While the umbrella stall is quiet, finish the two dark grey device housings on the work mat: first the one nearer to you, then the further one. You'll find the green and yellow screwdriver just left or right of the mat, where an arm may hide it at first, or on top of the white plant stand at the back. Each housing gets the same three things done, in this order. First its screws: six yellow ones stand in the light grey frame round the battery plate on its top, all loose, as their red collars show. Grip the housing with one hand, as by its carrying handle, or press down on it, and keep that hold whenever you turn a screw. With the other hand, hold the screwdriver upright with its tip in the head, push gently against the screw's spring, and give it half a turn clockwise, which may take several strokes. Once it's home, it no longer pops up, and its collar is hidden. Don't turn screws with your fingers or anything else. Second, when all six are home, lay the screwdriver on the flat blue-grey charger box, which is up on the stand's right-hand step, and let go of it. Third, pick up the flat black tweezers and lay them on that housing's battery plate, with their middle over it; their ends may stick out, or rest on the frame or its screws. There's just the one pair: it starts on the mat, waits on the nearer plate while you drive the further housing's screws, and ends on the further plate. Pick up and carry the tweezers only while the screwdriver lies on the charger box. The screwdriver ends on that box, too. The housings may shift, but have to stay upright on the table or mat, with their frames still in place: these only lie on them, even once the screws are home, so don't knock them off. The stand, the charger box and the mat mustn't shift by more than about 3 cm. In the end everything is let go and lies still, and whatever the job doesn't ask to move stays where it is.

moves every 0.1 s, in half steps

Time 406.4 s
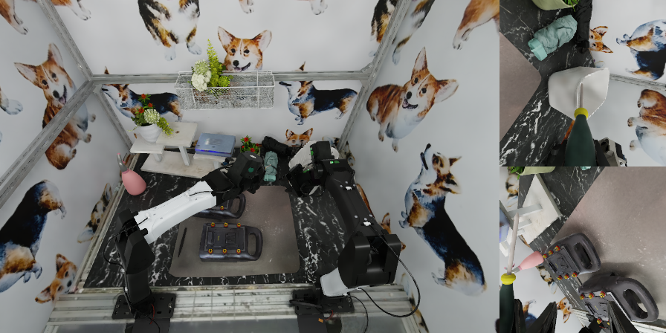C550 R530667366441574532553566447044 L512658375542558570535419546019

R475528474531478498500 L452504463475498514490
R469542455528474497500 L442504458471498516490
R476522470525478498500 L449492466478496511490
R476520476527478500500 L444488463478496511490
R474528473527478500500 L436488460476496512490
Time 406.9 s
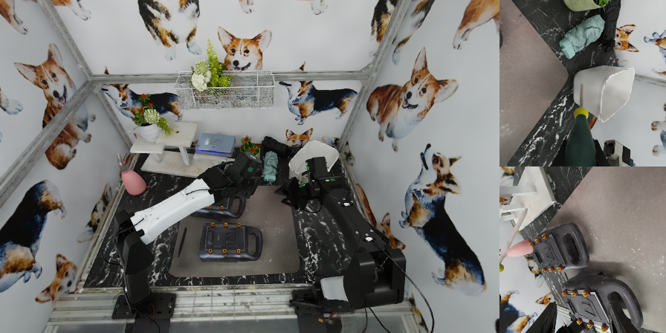C550 R526676357439572532560569460044 L507662369536571560544430556019

R468546454525474498500 L430490453473496513490
R475526468521480500500 L440486465478494509490
R476522472523478501500 L439488461478494509490
R478528469525478500500 L437494453475494512490
R474544452525474500500 L430498445471494516490
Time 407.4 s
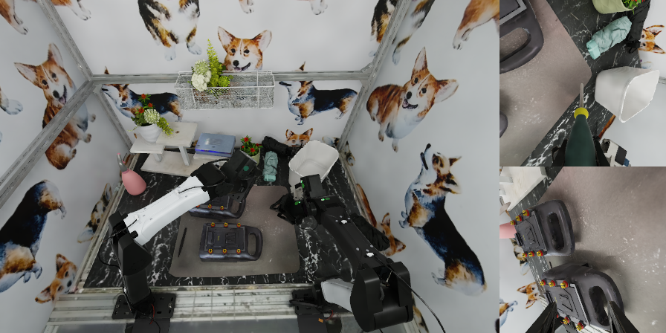C550 R522686346436571529566570473044 L499664363530582549550443565019

R478530465521480500500 L440490456476492512490
R478526471523478501500 L437490453476492512490
R477528468526476502500 L433492448475492512490
R476546451525474500500 L426496440469492516490
R482530464521480501500 L438492451476492512490
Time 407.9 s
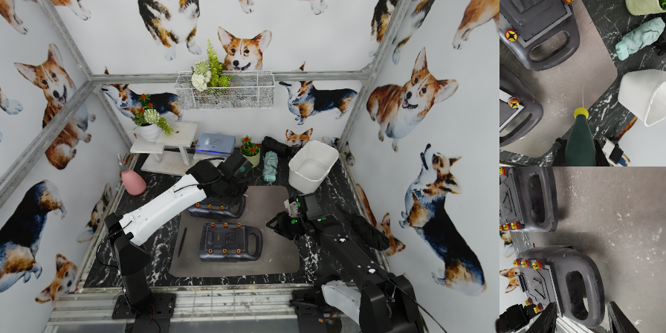C550 R519696335433570525569571487044 L492666356523590537554457572019

R484526469523480501500 L437492447477492514490
R484528471526480502500 L435494443475492514490
R483538461523476501500 L433496442473492515490
R486534464521480501500 L437494447475492514490
R487512487520486502500 L439490448477492514490
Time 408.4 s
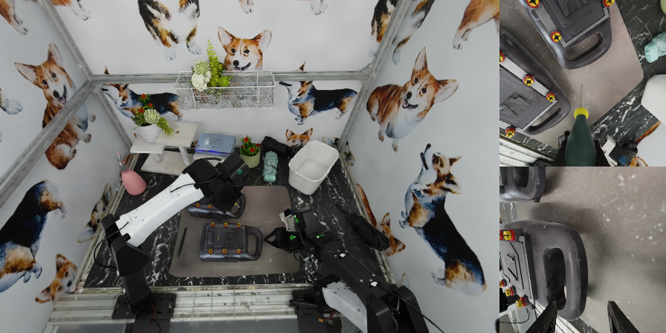C550 R518705326431568523570571501044 L486668348515596525557471577019

R490498503518492503500 L442486451478490511490
R493490511513496502500 L445486455480490511490
R495494510511496501500 L449486458484490509490
R496496508509496501500 L452484463486492509490
R496496508509496501500 L455484466488492508490
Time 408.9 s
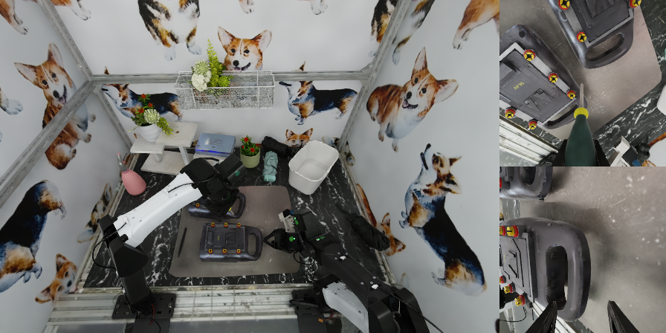C550 R517704326430567525570572505044 L482668343511598518558479579019

R497498505506498500500 L455486466486492509490
L456486468486490509490
L456486468488490508490
L460484475492490507490
L464484478494492506490
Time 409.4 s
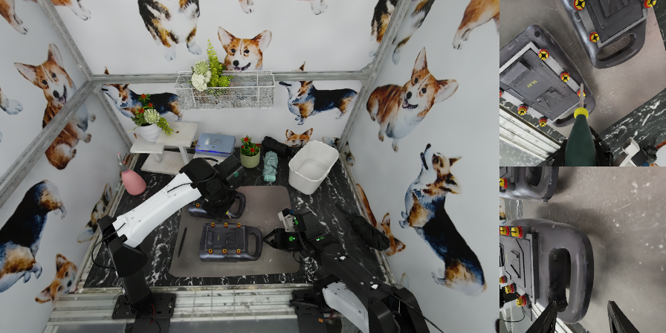C550 R516704327429566525569572508044 L480668341509599514558483580019

L467484481494492506490
L467486481494492506490
L469486483495492504490
L470486485495492504490
L474486485495494504490
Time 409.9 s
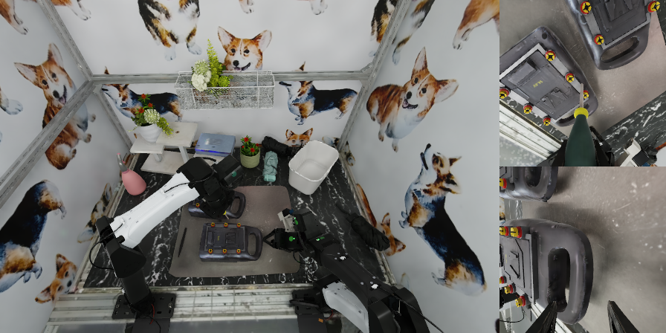C550 R517704327429566526569572508044 L478667340508599513556485581019

L479492488495496504490
L489498493
L497500497
hold
hold
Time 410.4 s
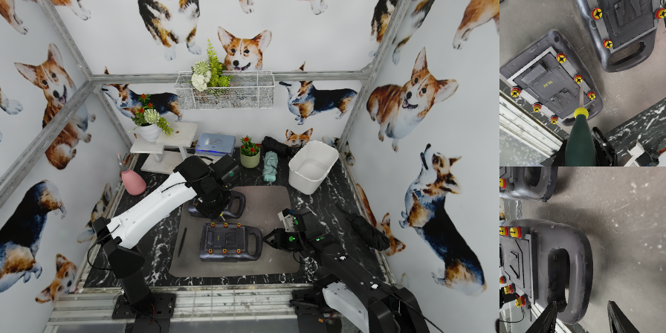C550 R517704327429566526570571508044 L475666338506599511555487582019

hold
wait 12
R486508496489492497500 L501512497498502494490
R473516494479486492500 L500520494496502489490
R463522495474482490500 L496526489495504485490
R463516502478484490500 L498518488497506484490
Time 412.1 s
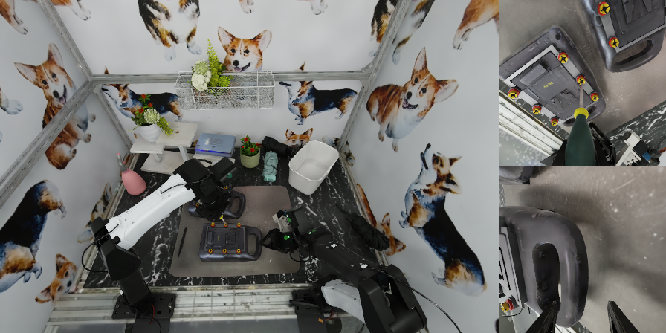C550 R513709325432572512573568503044 L475670337509599508555488583019

R470508504486488496500 L501506491499508484490
R475504506491490497500 L504502494500506487490
R479504507493492498500 L503500495499506492490
R479504507493492498500 L501500496501504496490
R481504506493492498500 L498498494
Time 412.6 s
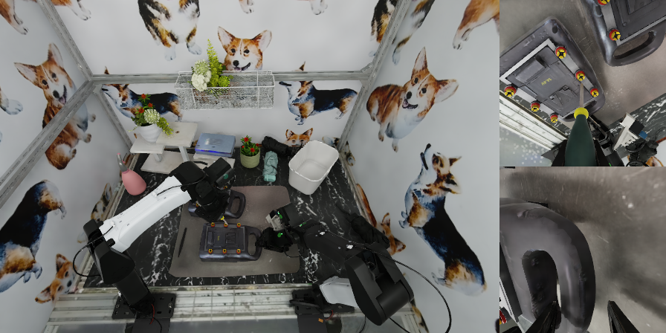C550 R509711325434575503575566502044 L476670337515599507555485582019

R484506503493492498500 L496500493
R486508502493494498500 L494500494
R486508502495494497500 L496498493
R489504504495494497500 L497498497
R491502505
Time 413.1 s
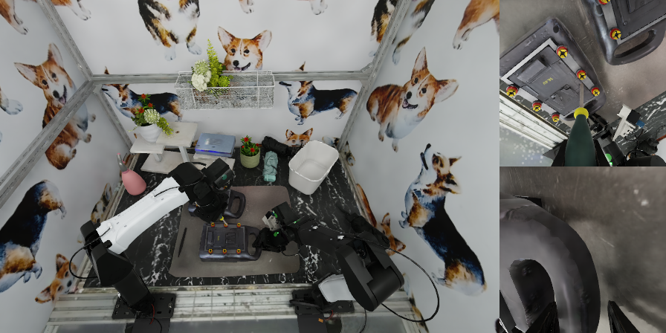C550 R507713324435576497576565502044 L475670336516598508556485581019

R496496506
R497496505500498500460
R497496505500498500460
R503500503499500498469
R503502503499500498469
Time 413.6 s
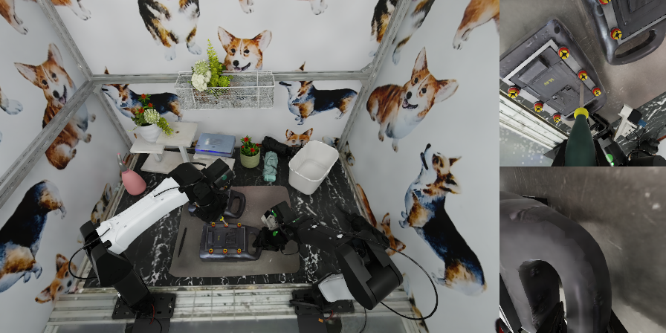C550 R506713325435576497576565503032 L475670336516598507556485581019

R503502501499500498469
hold
hold
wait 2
L503498503499500504490
L504496507501498510490
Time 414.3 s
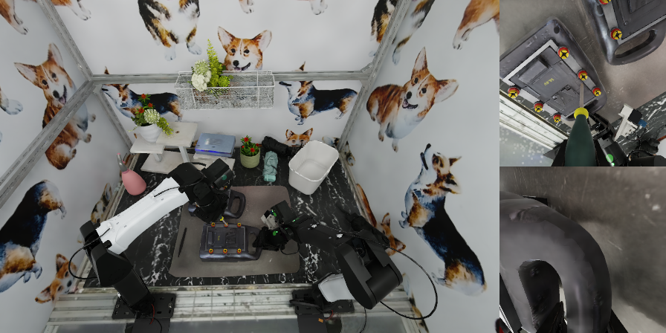C550 R506713325435576496576565503032 L475670336516598508556485581019

L507494510501498515490
L506500513500496519490
L502508506499496517490
L497510499498498513490
L496508495499498511490
